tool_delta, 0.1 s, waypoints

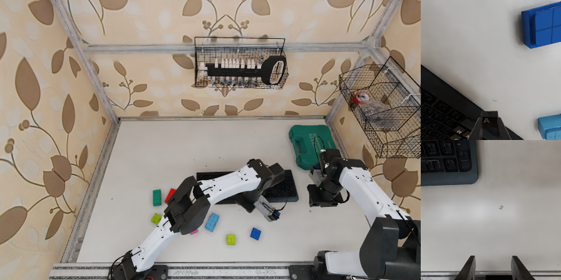R 379 801 341, 0 100 -1, 100 0 -1, 35. L 131 844 353, -6 100 1, -63 -3 -78, 14. Camera 905, -1 78 63, 100 1 0

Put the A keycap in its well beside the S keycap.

R500501500500500500501 L470498495505496460486
